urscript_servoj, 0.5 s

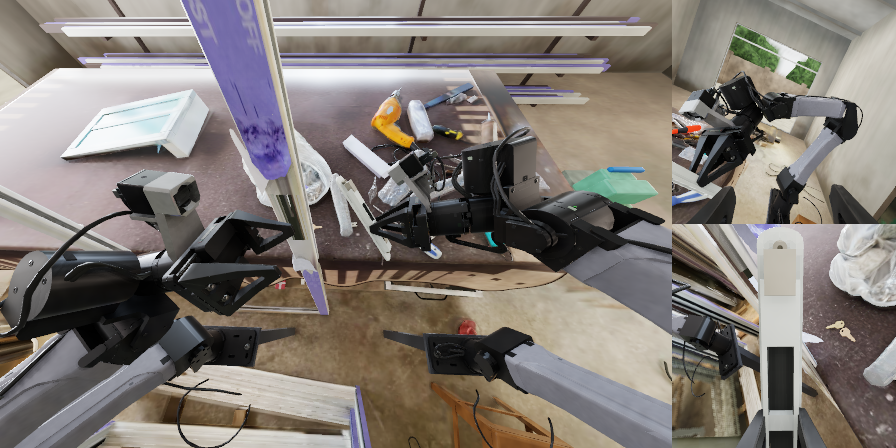R joints 24 69 53 -30 -49 -4, 225 -63 231, 10 88 -46, 79 -35 -50, 21. L joints -33 37 21 40 48 -43, 130 82 350, 12 -96 26, -91 0 41, 64. Camera 57 9 552, 46 2 -89, 3 -100 -1
servoj([0.4238, 1.2071, 0.9329, -0.5244, -0.8522, -0.0692]) # right
rq_move(198) # right
servoj([-0.5794, 0.6387, 0.3656, 0.7021, 0.8337, -0.7542]) # left
rq_move(78) # left

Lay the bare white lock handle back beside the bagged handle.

servoj([0.4236, 1.4649, 1.1393, -0.6227, -0.5945, -0.0927]) # right
rq_move(254) # right
servoj([-0.5628, 0.6379, 0.3234, 0.6903, 0.8461, -0.7742]) # left
rq_move(77) # left
